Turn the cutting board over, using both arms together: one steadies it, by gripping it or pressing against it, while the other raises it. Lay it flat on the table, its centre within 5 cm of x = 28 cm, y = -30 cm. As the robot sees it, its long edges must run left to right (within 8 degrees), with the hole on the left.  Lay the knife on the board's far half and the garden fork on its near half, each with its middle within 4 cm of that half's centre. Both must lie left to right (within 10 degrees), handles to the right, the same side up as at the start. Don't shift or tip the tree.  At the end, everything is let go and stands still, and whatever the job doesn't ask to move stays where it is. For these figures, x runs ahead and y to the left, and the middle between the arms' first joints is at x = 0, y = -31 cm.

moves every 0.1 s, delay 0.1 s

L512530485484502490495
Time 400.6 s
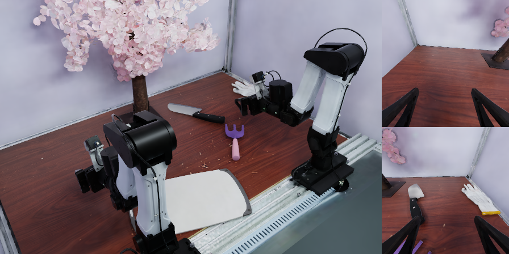C536 R551674536453522585587495549095 L425678444439528574577497564096

L524560470467504481495
L532552463463506479488
L535536461464508480491
L535514465467510483484
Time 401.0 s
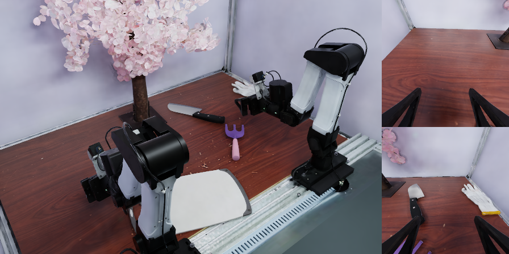C536 R551674536453522585587495549095 L430688437446551567578501562085

L534501469469511484488
L535503467467512483484
L537507464465512481490
L539510463464513480486
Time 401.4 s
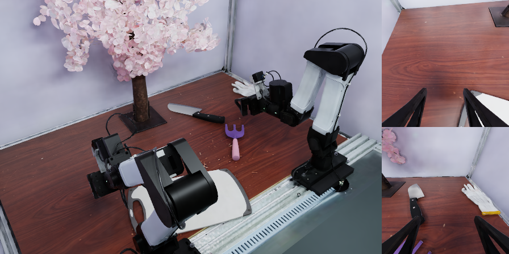C536 R551674536453522585587495549095 L437684431458572555583506555064

L540508464465513480490
L538508467467513481487
L536507469468512482492
L531507472472511483491
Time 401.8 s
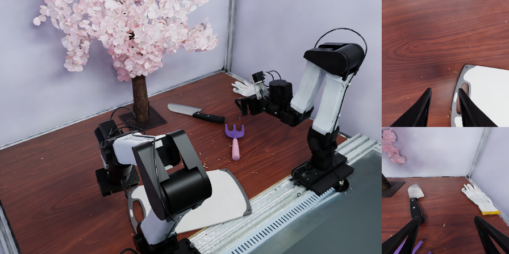C536 R551674536453522585587495549095 L445686423477592532590507544047

L528505475475510485494
L524504478478509486493
L522502482481509488500
L517500487485507490500
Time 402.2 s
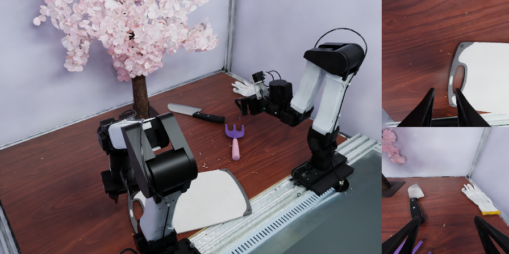C536 R551674536453522585587495549095 L452689417492599510594504534038

L514499491489506492500
L511498494493504494500
L508496495496503496500
L506495496497503497500
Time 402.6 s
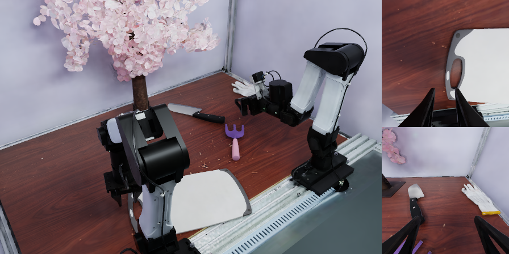C536 R551674536453522585587495549095 L455690416498600500595501530037

L505495498498502498500
L505495498498502498500
L505495498499502498500
L504496498
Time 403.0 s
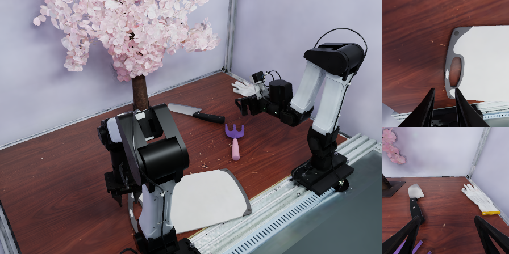C536 R551674536453522585587495549095 L455689415499600499596501529037

L503498498
L502498499
hold
hold
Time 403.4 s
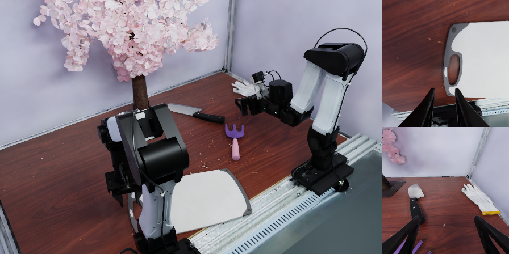C536 R551674536453522585587495549095 L456689415501600498596500528037

hold
hold
hold
hold
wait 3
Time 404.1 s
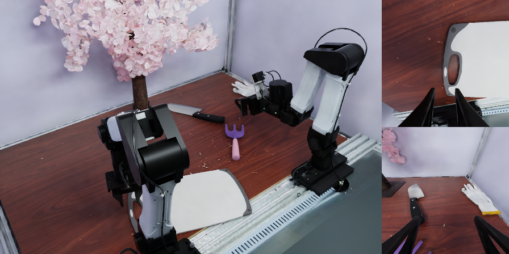C536 R551674536453522585587495549095 L456689415501600498596500528037

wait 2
L494511512504501502500
L488522524508502504500
L491533518505502503500
L498541505500501500500
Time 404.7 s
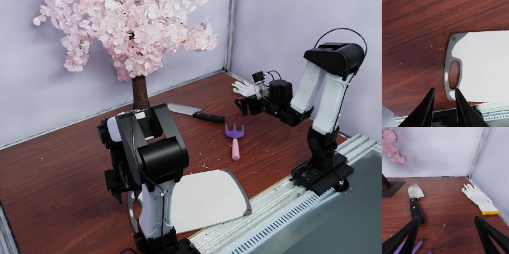C536 R551674536453522585587495549095 L454690418498600503596501527037

L503537496497501499500
L504530493496500498500
L503522494497500499500
L503518492496500498500
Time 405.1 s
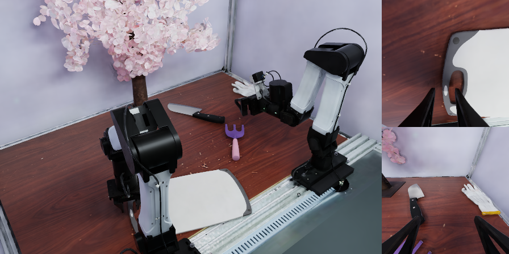C536 R551674536453522585587495549095 L455700418500600501596500526037

L503514492496500499500
L503511492496500499500
L503510492497500499500
L503509492497500499500
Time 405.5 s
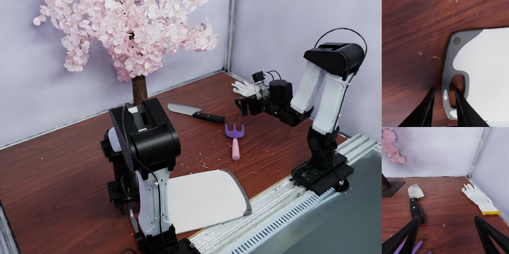C536 R551674536453522585587495549095 L455701418500600501597500526037

L503509492497500499500
L502509492497500499500
L502507493497500499500
L501505495
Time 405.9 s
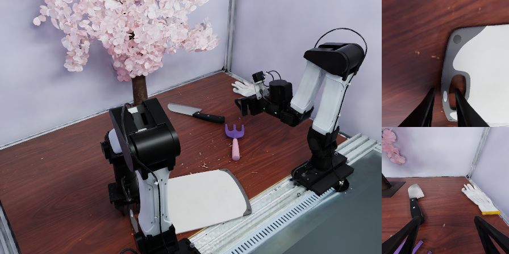C536 R551674536453522585587495549095 L455702418500600501597500526037

L501505494
L501505495
L501505494497500499500
L501505494497499499500
L501505495
L501505495
L501505495
L501505495
L501505495
L501505495498499499463
L501505495497499499463
L501505494497499499484
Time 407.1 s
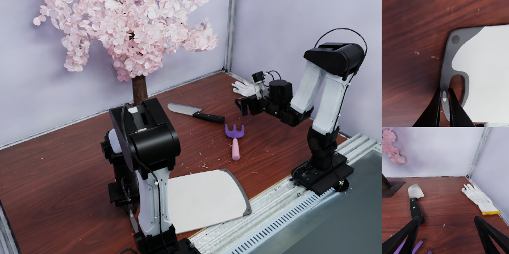C536 R551674536453522585587495549095 L455702418500600501597500526016

L501505495497499499484
L501505495497499499484
R494516483486494504500 L504495486493500497490
R489532465471488507500 L506485476488500494490
R481517451467482517492 L501472479488500494490
R475499443468479526492 L495460485490501494490
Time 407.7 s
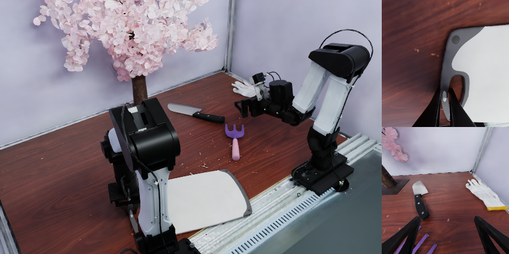C536 R550676532447529580584505554094 L456701416501600497597500526016

R471481439470477532489 L481451501496499496490
R469472438470475535493 L472446513501497496490
R469470437469473534489 L464449518501496496490
R470469436469472532493 L462454518500495495490
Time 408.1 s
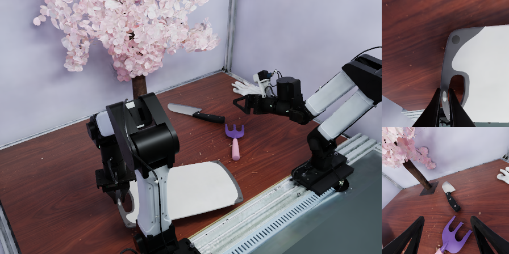C536 R542667516423523559562543565080 L446688418500600494596502528016

R471467433470469530490 L464461515499496494490
R472460432473467530493 L466464513500496494490
R470466435471465525491 L471466511500496494490
R467471438470464521494 L473467510501497495490
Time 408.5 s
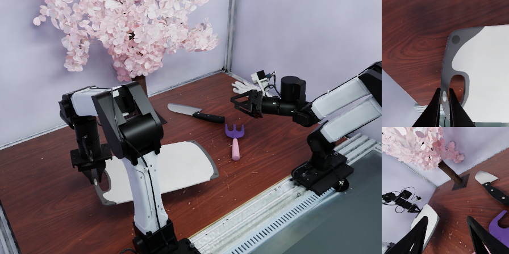C536 R532657497404508528525574562067 L430678426499600494594502534016

R462487446467465512494 L478470510501497495490
R458496452465465505500 L481473508502497495490
R457495462468469503495 L483476509503498496490
R459493468471472503500 L484478510504498498490
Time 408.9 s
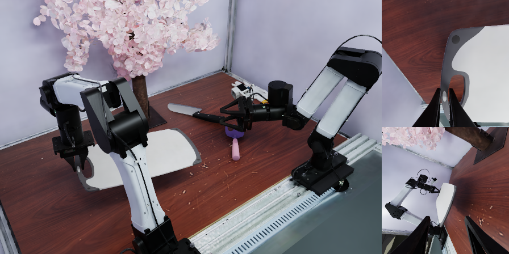C536 R519661481401509493506594534060 L419671432499600495593503537016

R464495473475476502500 L493482507504499497490
R467497477478478501500 L501486503503499496490
R473498482483483501500 L506489498502499495490
R477501486487486500500 L507490497502499495490
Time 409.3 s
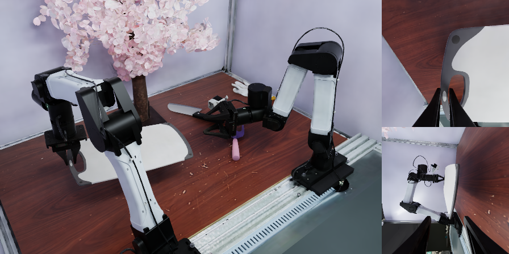C536 R506665475405506469504600507057 L414669434497600497593504538016

R487499490492491501500 L506490499503499496490
R494496493496494502500 L505489500503499497490
R498494495499497502500 L505490501503499497490
R499494496500498503500 L505492502503500497490
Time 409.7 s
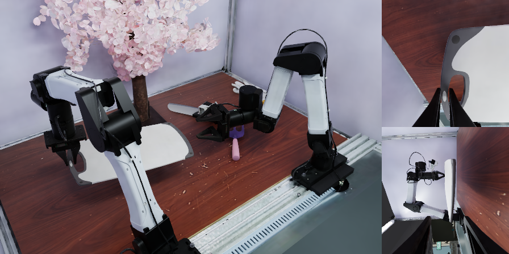C536 R502666472408504462505600498057 L415668433499600496592503538016

R498495497 L505495502503500498490
R498495497 L503498501
R498497498 L502498500
R499498499
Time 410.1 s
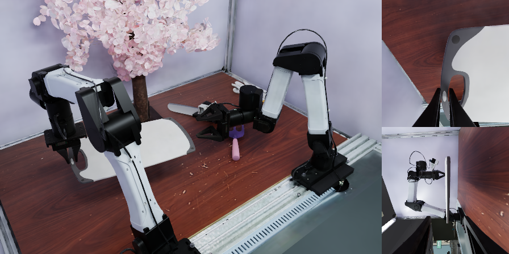C536 R502665472408502461503600498057 L416667434501600498592500538016

hold
hold
hold
hold
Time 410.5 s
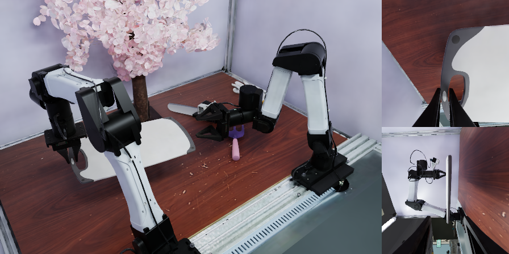C536 R502664471408501460502600499057 L416667434502600498592499538016

hold
hold
hold
L498501501
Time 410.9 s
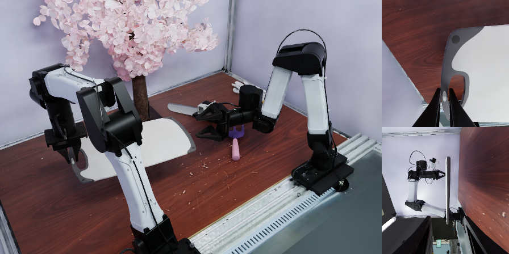C536 R502664471408501460502600499057 L416666433501600499592499538016

hold
hold
hold
hold
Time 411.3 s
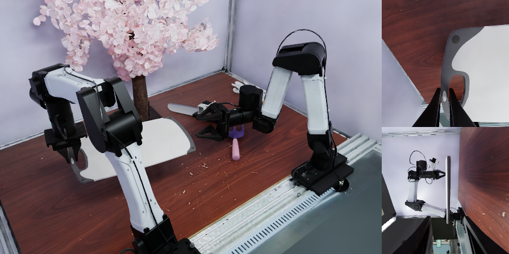C536 R502664471408501460502600499057 L416666434501600499592500538016

hold
R491504499500502499500
R482507498500503498495
R474510492499503498494
R470512490499503497500
R471510491500503497500
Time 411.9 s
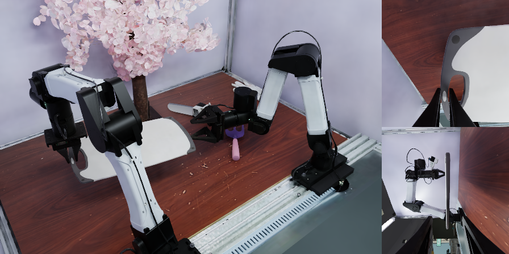C536 R497666468409502458503600498052 L416666434501600499592500538016

R473505493500503498500
R478501495501503500500
R481502496
R488504498500503499460
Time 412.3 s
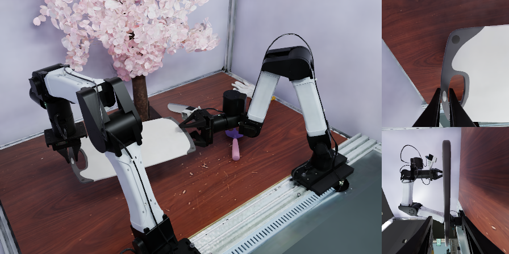C536 R488666464410501457502600499052 L416666434501600499592500538016

R494504501500503499460
R497504504500503499468
R498504504500503499488
R499504504500502499495
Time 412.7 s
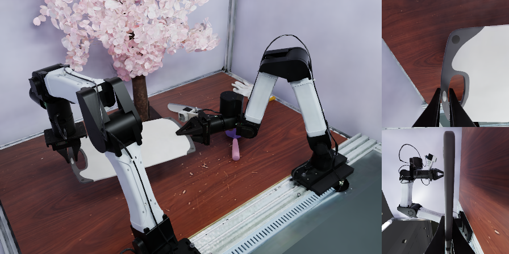C536 R487666463410501457502600499007 L416666434501600499592500538016

R499504504501502499494
R499504504500502498494
R499505503513502503494 L485492521516502509490
R499505503525502508494 L469484542533504519490
R500502502536501513494 L471473540545504525490
R501497499542499516494 L474458532551503528490
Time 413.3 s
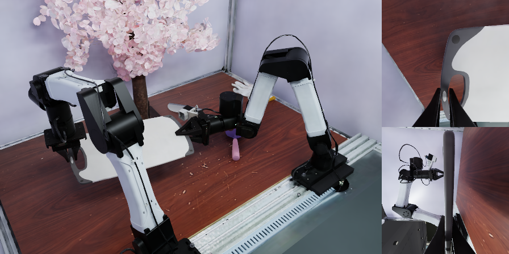C536 R486667465408502460498599510007 L414668437497599511593499535016

R502492498545498518494 L478444524555502531490
R502490498547498519494 L480436522557503532490
R503491498547498519494 L482432519558504534490
R503493498547498518494 L483427518559504536490
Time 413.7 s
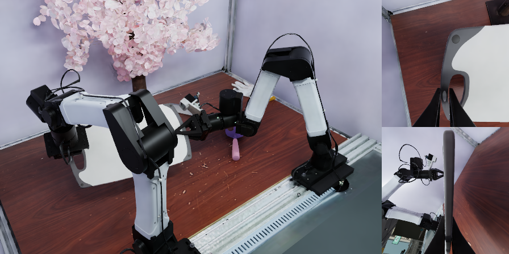C536 R486664464408501461479584551007 L414662437478583551593502536016

R503492498546498518494 L487425514558504537490
R503491498545499517494 L491421509558504539490
R503491497543498516494 L496424504555504538490
R503492497541498515494 L502428497553503537490
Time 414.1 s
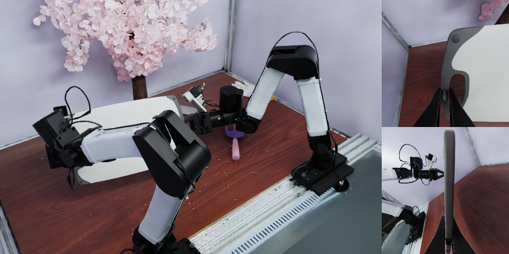C536 R485660465408500462467551580007 L414656437466550580593504537016

R503494497536498513494 L505439492548502534490
R503495496533498512494 L509448489545501531490
R504495496527497510494 L508477490535499518490
R503494497522498508494 L506506492525498505490
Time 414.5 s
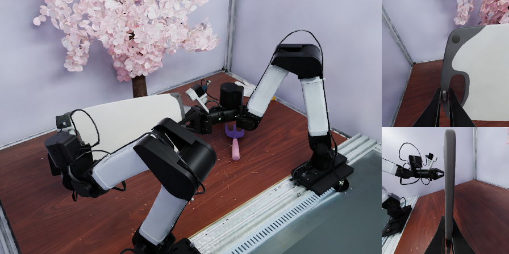C536 R486658465408500462463519591007 L415653436462521590592506538016

R503495497515498505494 L505506493519498502518
R503491497510498505494 L504494496514498503518
R502480499508499509494 L501473500512499508516
R502472499506499512494 L499473501509498510500
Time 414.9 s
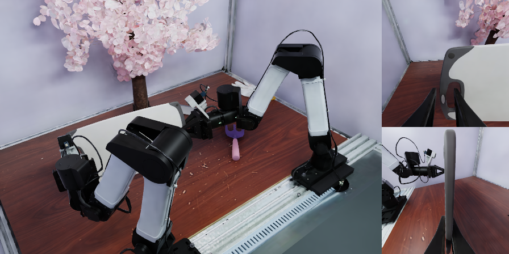C536 R486664464408510461462511592007 L416660434461511592592497539033

R501467498505498513494 L499481500506498507500
R501465497505498514494 L498486499505497505500
R501465497504497514494 L500490487503497504500
R501466497504497513494 L503493476501497503500
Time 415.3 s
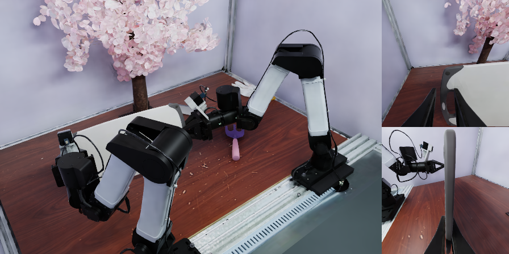C536 R486665465408511462463510592007 L416656434461505592592499539033

R501467497508497515494 L492512465488498490500
R501472496512498516494 L480531460476500477500
R500482498521499518494 L488544464461501464500
R500492500529500519494 L506555469450503454500
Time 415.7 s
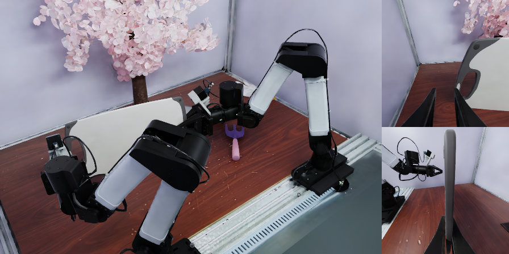C536 R486658464408503460460498592007 L410654424456514589589499545033

R500500501539501522494 L518548475444504456500
R499508501546501524494 L520534475439504460500
R499516501551501524494 L520523477435505464500
R499525501553502523494 L524517480433507466500
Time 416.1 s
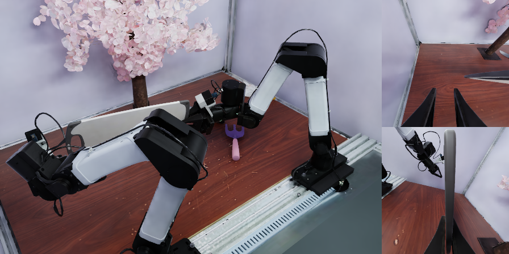C536 R487654463409497460465457583007 L405659421463550578588491547033

R499528501552503522494 L526516483435507468500
R499529501551503521494 L526516484439506470500
R499527502547503519494 L523516490449503477500
R499525502544503518494 L520515495459501483500
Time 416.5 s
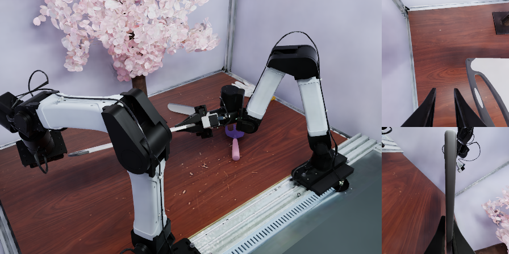C536 R487660463409498458479416550007 L405657425483588544590496544033

R500523502538503516494 L526511500469501488500
R500524502534502513494 L531506506477501491500
R500524502526502509494 L532505506483501493500
R500524502519502505494 L527503508488501495500
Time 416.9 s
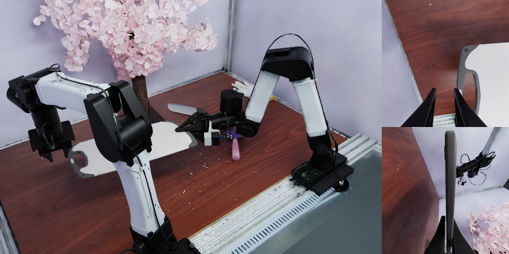C536 R487664462409498458495401515007 L411659430493598520592499540033

R500520502511502502494 L515503503491500497500
R500517503506502499494 L508504497493499497500
R500515503502502498494 L504504493494499498500
R500515502500502497494 L503503494495500498500
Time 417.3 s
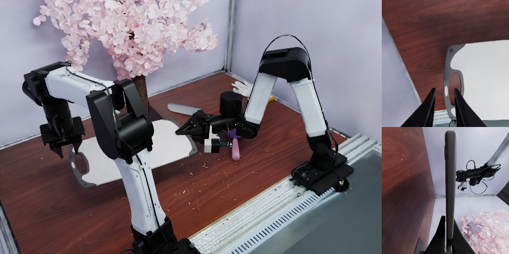C536 R487666462409499458501400501007 L415659432494599515592499539033

R500514502499501497494 L503503494495500498500
R500514502499502497494 L503503495495500498500
R500513502499501497494 L503502496496500498500
R500510501499501497494 L502502497497500498500
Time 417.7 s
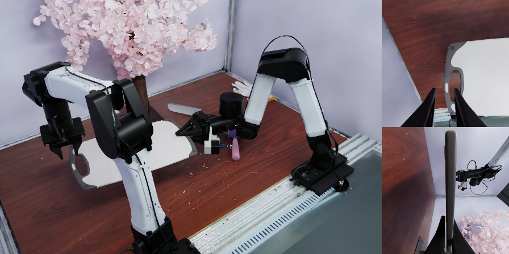C536 R487668462409500458500400501007 L416660431495599513592500540033

R499504502 L502501499
hold
hold
hold
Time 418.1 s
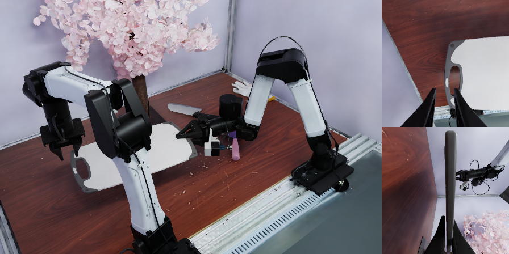C536 R487670462409501458498400501007 L416660431496599511592499540033

hold
hold
hold
hold
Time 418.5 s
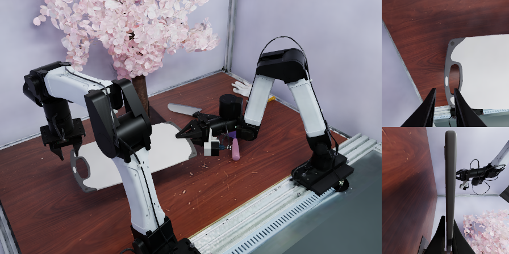C536 R487670463409501459498400501007 L416660431496599510592499540033

hold
L496506503504500503500
L492512506507499506500
L497522500506498504500
L502523494505498502500
L503517495504498502500
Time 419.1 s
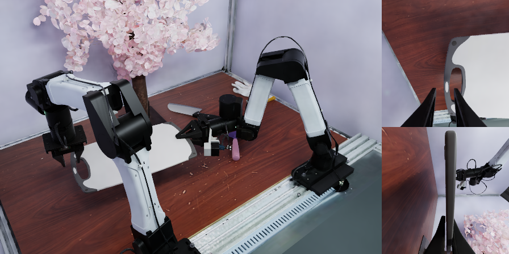C536 R487670463409502459498400501007 L416667431496599510592499540033

L502514499504499502500
L501510499503499501500
L503509498
L503504498
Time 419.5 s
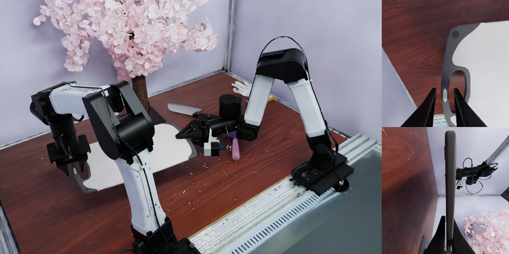C536 R487670463409502459497400501007 L418673429497599510591499541033

L502501499
L501496500503499501467
L501495500503499501467
L501495499503499501484
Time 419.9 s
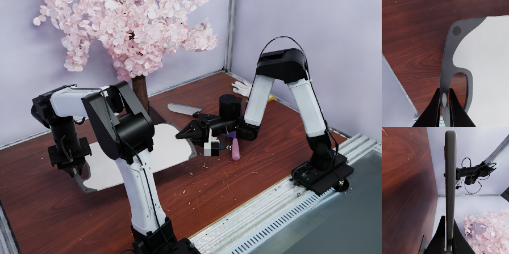C536 R487670463409502459497400501007 L418675429497599510591498541016

L501495499503499501484
L501495500503500501484
L501496500
L501497501
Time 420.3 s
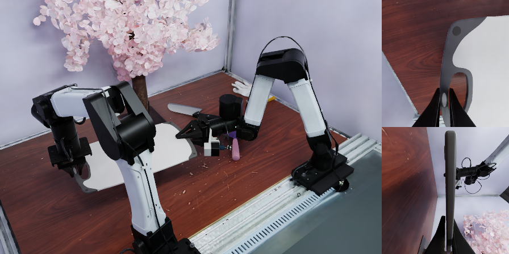C536 R487670463409501459498400500007 L418674429496599511591499541016

L500499501
hold
hold
hold
R500501501499500499530
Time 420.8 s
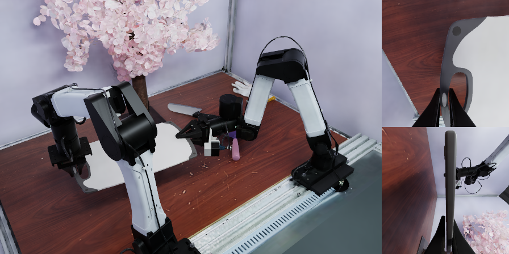C536 R487669463409501459499400500007 L418674429496599511591499542016

R500501501499500500530
R500503500499500499522
R502512499499500496500 L503500499
R502513499500500496500 L503500499
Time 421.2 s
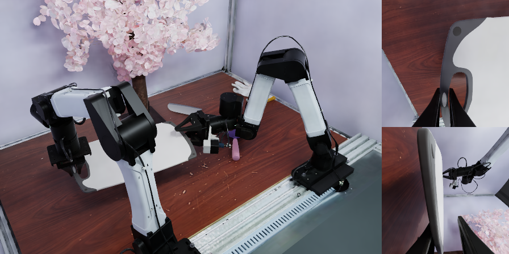C536 R486666463409498459502400501036 L418674429495599513591499541016

R502513499500500496500 L502500499
R513512504500500496500 L502500499
R524512509500500496500 L502500499
R537515518489506490508 L500500500500499500490
R544511524480511486508 L499499502
